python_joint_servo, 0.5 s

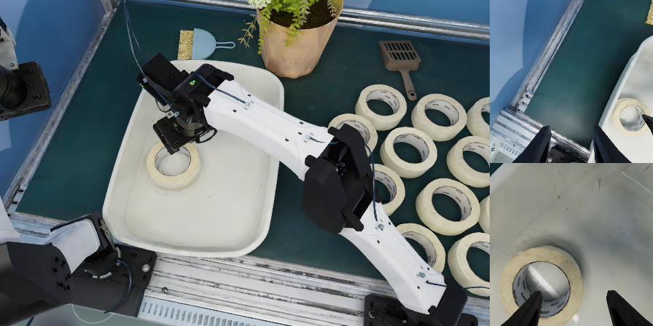R joints 64 146 141 -62 5 14, 275 208 91, 25 30 -92, 75 -66 -1, 62. L joints 32 59 73 -75 1 2, 188 421 261, 42 24 -87, 49 -87 0, 42. Camera -117 -1 746, 47 9 -88, 19 -98 0
right.servo_j([1.112, 2.552, 2.456, -1.086, 0.093, 0.245])
right.gripper.move(0.062)
left.servo_j([0.564, 1.023, 1.270, -1.315, 0.025, 0.042])
left.gripper.move(0.042)

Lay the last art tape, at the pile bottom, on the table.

right.servo_j([1.110, 2.500, 2.200, -0.861, 0.097, 0.242])
right.gripper.move(0.064)
